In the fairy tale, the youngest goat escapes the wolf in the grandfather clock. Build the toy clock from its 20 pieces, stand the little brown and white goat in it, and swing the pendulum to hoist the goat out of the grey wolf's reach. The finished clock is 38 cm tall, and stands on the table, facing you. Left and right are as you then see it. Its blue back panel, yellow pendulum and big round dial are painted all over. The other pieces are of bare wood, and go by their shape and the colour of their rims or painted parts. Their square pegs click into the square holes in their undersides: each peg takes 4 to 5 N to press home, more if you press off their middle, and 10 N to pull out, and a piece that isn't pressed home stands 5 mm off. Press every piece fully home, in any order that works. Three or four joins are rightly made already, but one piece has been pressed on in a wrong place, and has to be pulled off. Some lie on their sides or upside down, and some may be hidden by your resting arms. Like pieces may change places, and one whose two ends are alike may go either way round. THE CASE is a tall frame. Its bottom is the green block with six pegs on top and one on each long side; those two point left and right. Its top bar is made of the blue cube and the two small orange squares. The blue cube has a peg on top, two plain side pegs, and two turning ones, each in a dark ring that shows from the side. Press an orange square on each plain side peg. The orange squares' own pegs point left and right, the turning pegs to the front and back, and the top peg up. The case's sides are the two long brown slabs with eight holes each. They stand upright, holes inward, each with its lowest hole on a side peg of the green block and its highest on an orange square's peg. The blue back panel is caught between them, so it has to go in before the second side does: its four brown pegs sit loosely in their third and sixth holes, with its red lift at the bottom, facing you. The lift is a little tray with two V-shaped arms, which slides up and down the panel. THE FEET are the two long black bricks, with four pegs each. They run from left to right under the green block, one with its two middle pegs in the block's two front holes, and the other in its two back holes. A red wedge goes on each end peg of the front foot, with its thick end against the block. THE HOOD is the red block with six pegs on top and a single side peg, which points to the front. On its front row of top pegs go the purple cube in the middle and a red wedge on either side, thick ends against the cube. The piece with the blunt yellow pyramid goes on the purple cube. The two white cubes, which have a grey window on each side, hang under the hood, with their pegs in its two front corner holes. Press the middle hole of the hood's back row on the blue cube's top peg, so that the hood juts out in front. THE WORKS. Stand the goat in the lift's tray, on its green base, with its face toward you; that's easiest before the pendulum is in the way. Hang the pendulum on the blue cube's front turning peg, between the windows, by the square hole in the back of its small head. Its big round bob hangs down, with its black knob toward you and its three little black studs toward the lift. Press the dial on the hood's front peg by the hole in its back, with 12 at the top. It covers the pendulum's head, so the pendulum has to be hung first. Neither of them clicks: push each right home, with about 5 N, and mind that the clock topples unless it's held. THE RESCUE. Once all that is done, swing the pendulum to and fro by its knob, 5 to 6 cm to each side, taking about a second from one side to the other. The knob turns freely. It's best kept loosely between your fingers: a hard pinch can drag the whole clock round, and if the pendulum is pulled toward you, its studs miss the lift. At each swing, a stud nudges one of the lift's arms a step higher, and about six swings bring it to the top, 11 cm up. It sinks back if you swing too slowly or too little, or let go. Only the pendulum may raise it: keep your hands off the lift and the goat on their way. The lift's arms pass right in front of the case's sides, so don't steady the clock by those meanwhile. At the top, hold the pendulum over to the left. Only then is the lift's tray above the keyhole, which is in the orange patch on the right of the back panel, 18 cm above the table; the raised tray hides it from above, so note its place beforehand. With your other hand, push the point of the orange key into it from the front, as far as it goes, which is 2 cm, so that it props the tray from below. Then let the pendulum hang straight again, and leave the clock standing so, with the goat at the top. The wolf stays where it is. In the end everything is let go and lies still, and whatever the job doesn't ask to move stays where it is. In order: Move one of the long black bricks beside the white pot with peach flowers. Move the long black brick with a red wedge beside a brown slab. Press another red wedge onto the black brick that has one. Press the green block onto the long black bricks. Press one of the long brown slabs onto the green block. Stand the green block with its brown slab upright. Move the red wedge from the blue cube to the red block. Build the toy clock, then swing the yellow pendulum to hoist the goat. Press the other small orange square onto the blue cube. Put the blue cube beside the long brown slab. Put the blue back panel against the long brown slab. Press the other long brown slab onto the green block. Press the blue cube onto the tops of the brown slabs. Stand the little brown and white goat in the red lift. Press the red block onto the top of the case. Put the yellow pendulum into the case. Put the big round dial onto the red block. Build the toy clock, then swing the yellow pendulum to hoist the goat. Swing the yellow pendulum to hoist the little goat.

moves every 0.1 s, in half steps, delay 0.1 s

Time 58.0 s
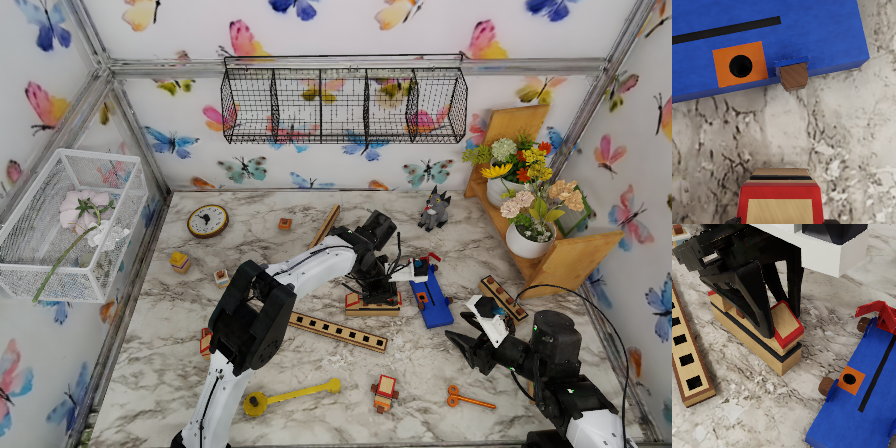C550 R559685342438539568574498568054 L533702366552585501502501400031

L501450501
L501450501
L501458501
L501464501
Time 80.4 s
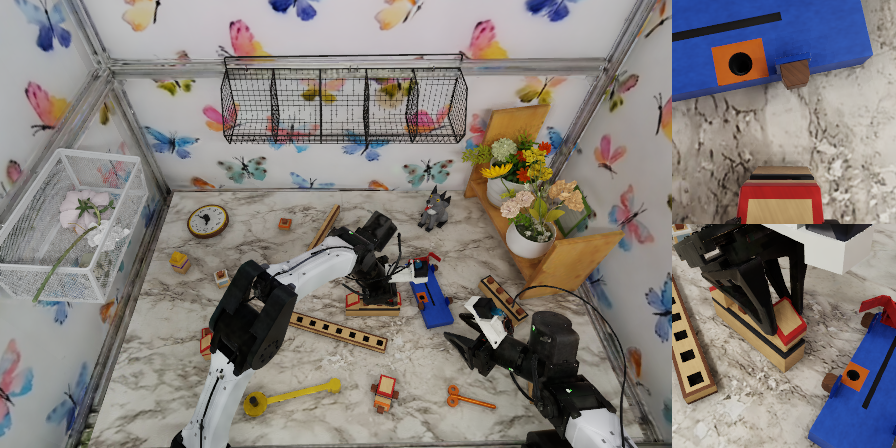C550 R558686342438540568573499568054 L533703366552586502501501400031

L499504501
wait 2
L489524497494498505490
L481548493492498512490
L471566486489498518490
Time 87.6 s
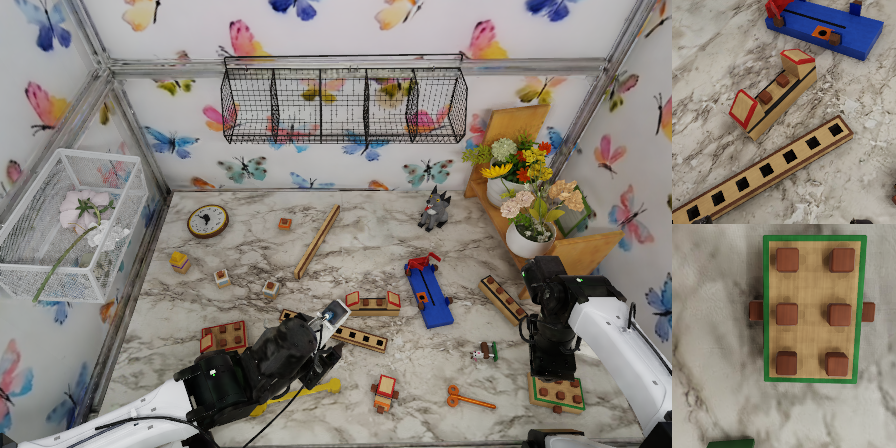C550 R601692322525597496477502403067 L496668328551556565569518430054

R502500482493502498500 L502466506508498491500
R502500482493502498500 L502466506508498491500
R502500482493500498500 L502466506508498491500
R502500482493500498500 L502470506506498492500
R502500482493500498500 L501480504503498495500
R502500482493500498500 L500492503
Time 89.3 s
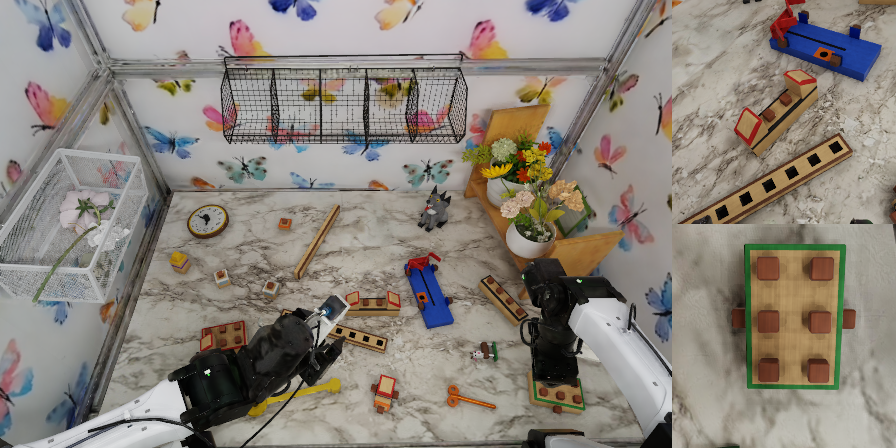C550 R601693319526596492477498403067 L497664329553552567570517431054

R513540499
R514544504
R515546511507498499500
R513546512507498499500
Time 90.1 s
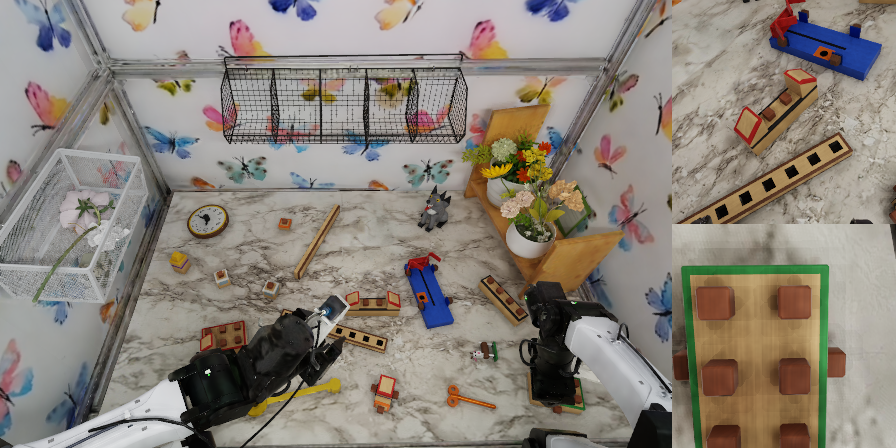C550 R605706315525596489475495403067 L497664329553552567570517431054

R507522517507496499500
R505516514
R503510513
R503504516
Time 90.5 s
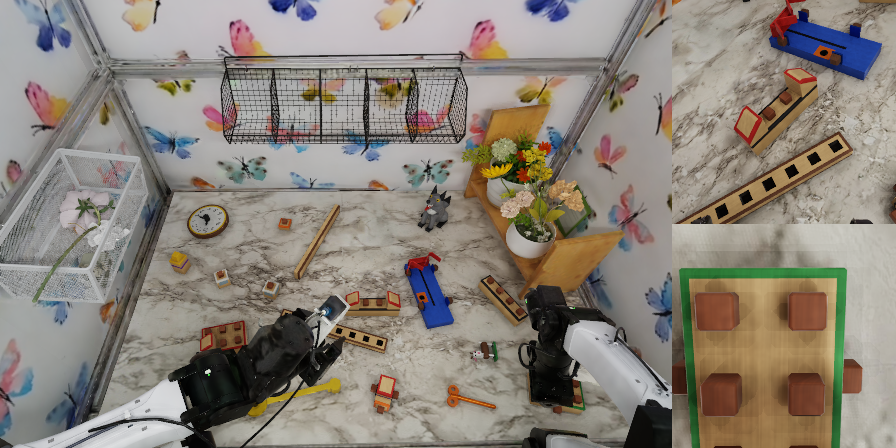C550 R605709316526596491476497403067 L497664329553552567570517431054

R503504516
R502504514
R502502514
R502500514
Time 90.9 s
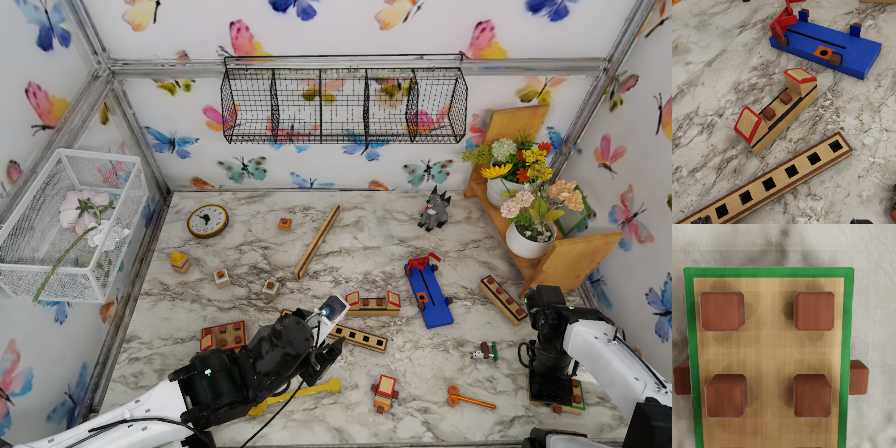C550 R606709316526596491476497403067 L497664329553552567570517431054

R502500514
R503500513
R503500513
R502500511
R502500511
R502500511
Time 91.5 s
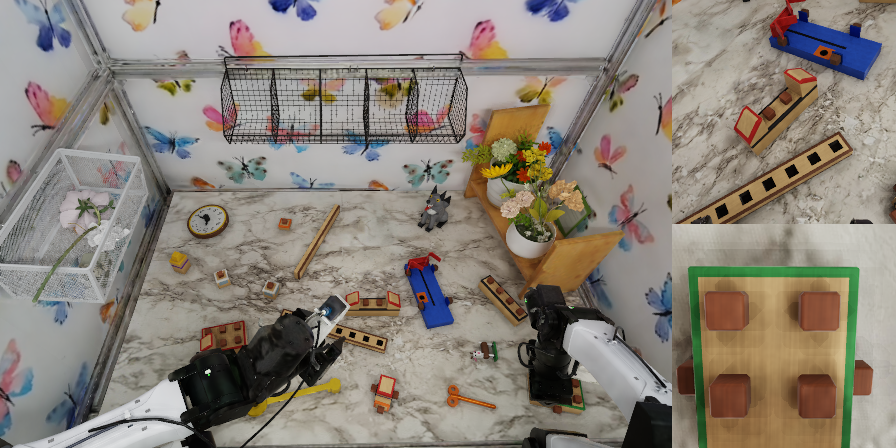C550 R606709316526596491476497403067 L497664329553552567570517431054

R502500511
R501500510
R501500510
R502500509
R502500509
R502498509
R502498509
R501500510
R501500510
R499500511
R499500511
R499500511
R501500510
R501500510
R501500510
R501500510
R501500510
R501498510
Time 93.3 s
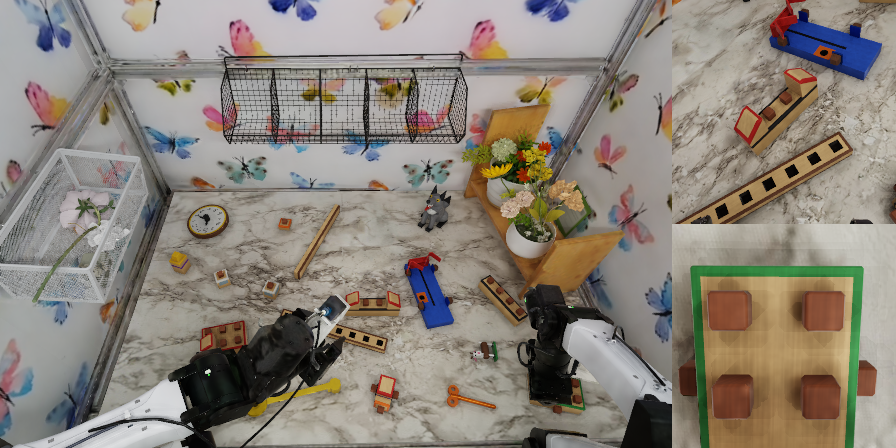C550 R606709317526596491476498403067 L497664329553552567570517431054

R501498507
R500498506
R500498506
R500498506
R500498506
R501498504
R501496504
R501496504
R500496503
R500496503
R500496503
R500496503501500501462
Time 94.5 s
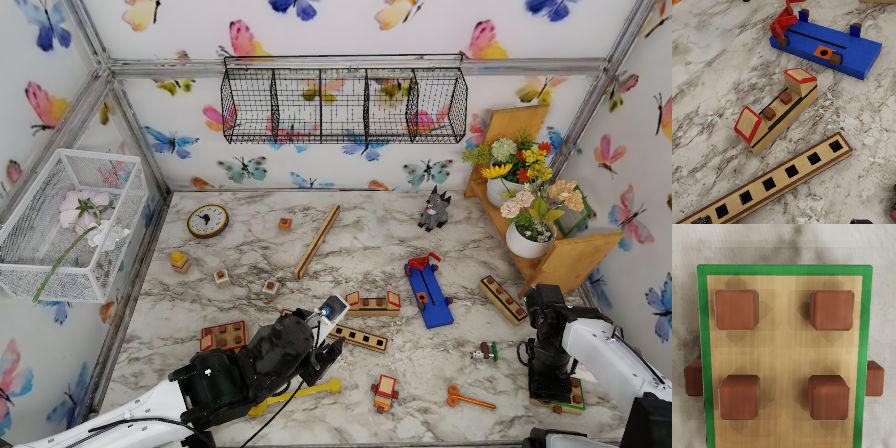C550 R606710317526596492476498403067 L497664329553552567570517431054

R500496503501500501462
R500496503501500501480
R500498503501498501485
R500498503500498503485
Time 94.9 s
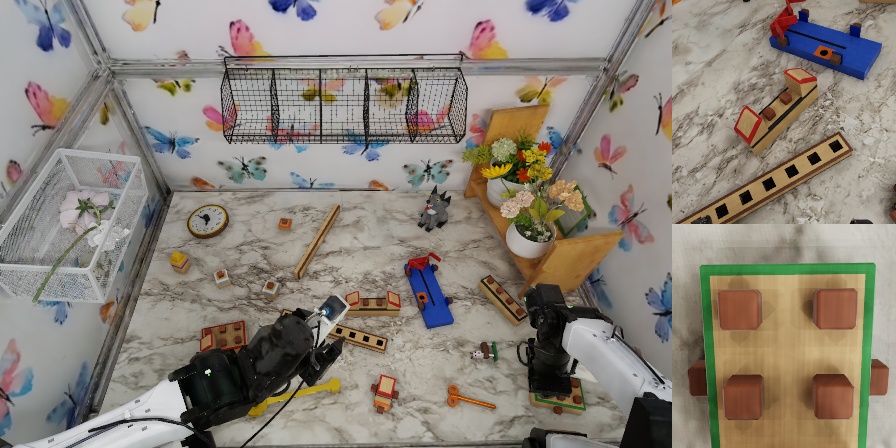C550 R606710317526596492476498403045 L497664329553552567570517431054

R498496504501498501485
R498498504
R498498504
R498498504
R498498504
R497498503
R500498503
R500498503
hold
R497498503
R497498503
hold
R499480496499500501490
R498460491494500502490
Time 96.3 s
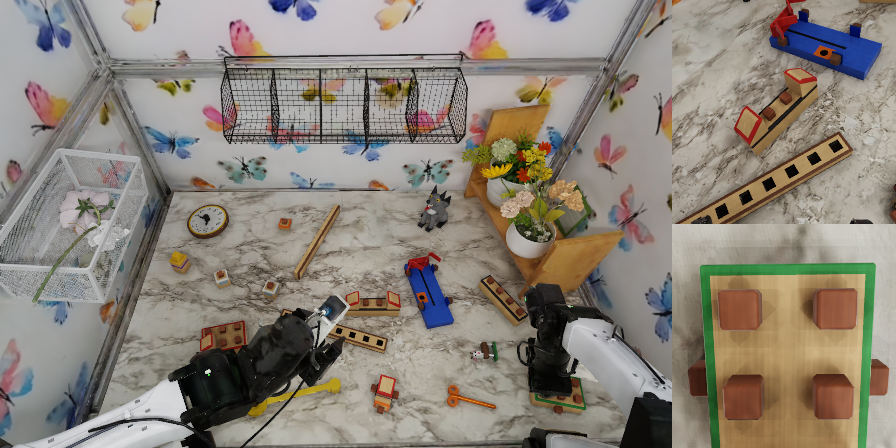C550 R606709318526596492477498403045 L497664329553552567570517431054

R494440487493500501490
R491430478490498504490
R479432497493488504490
R466434522496476504490
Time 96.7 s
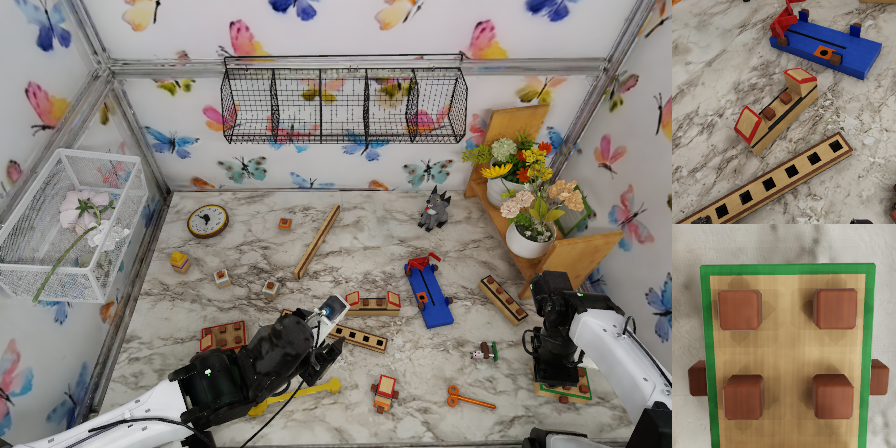C550 R606700320526596494477500403045 L497664329553552567570517431054

R447446555494454505490
R438458574491440505490
R426468582490432504490
R421470583493428504490
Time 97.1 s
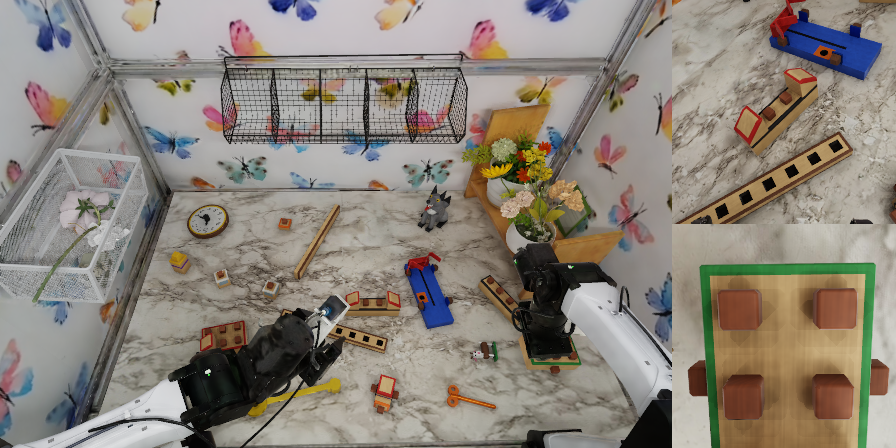C550 R598690332526597501501501400045 L497664329553552567570517431054

R413472580493426504490
R408474577494424502490
R397478573493422501490
R390482569493422501490
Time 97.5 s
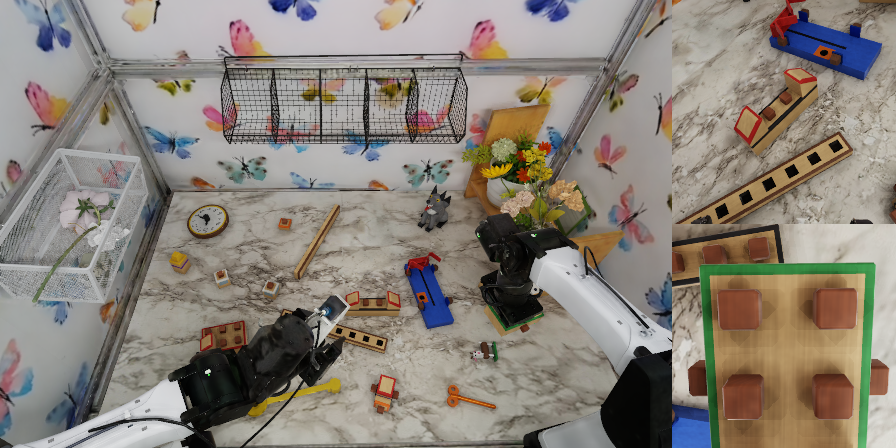C550 R584685347523597510538501407045 L497664329553552567570517431054

R382486562494422500490
R378488555494422500490
R371492545496422498490
R366494539496424498490
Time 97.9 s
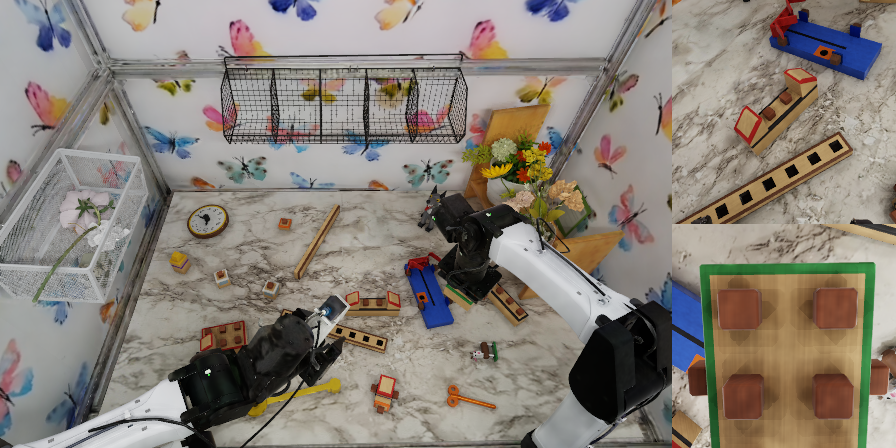C550 R565681360517597518571501430045 L497664329553552567570517431054

R361500527497424497490
R358504521499424499490
R349504522501426499490
R338504526507426502490
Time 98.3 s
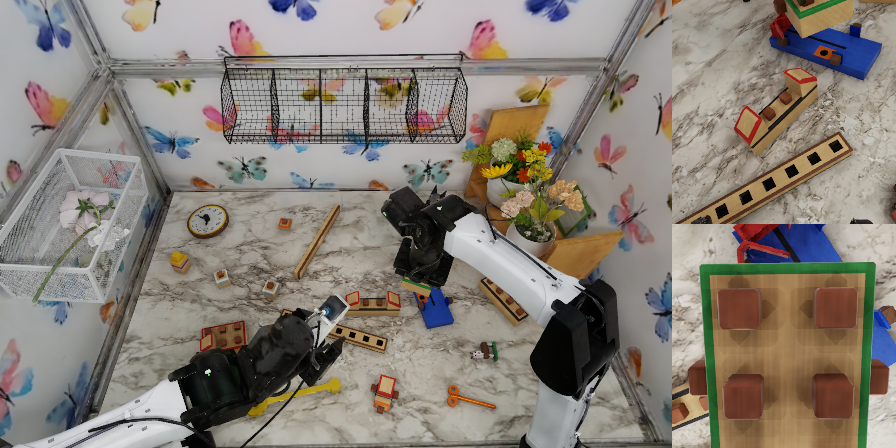C550 R542680365510596524593500462045 L497664329553552567570517431054

R358514524507438502490
R383528516507448502490
R442544501499468499490
R481554490495482497490
